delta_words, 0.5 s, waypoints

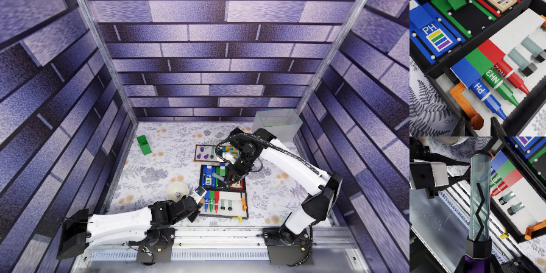R 109 650 302, -38 88 -29, 67 48 57, 21. L -26 814 268, 53 69 49, 70 -2 -72, 26. Camera 886, 0 76 65, 100 0 0

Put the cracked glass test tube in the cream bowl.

R left 82 down 32 away 27 tipnear 1 ccw 13 tipleft 13 close 12 L left 43 up 39 near 10 tipaway 12 cw 12 tipleft 3 open 1
